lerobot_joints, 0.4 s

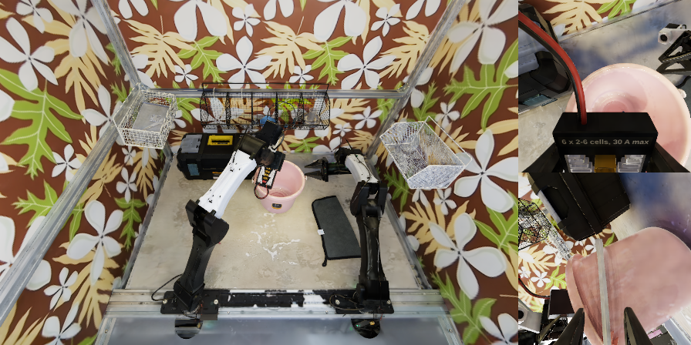R joints -3 154 141 -84 -81 22, 507 -160 140, 3 98 -17, -50 -13 -86, 32. L joints -36 126 145 -73 -5 -11, 444 16 276, 53 -24 -81, -39 -92 2, 67. Camera -117 66 894, 63 0 -78, 0 -100 0
{"right_j1.pos": -3.2, "right_j2.pos": 154.3, "right_j3.pos": 141.3, "right_j4.pos": -83.9, "right_j5.pos": -80.5, "right_j6.pos": 22.0, "right_grip.pos": 34, "left_j1.pos": -36.0, "left_j2.pos": 126.1, "left_j3.pos": 145.1, "left_j4.pos": -73.2, "left_j5.pos": -5.4, "left_j6.pos": -11.4, "left_grip.pos": 72}

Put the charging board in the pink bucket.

{"right_j1.pos": -3.2, "right_j2.pos": 154.3, "right_j3.pos": 141.3, "right_j4.pos": -83.9, "right_j5.pos": -80.5, "right_j6.pos": 22.0, "right_grip.pos": 35, "left_j1.pos": -39.1, "left_j2.pos": 131.0, "left_j3.pos": 153.6, "left_j4.pos": -69.3, "left_j5.pos": -8.7, "left_j6.pos": -12.7, "left_grip.pos": 60}
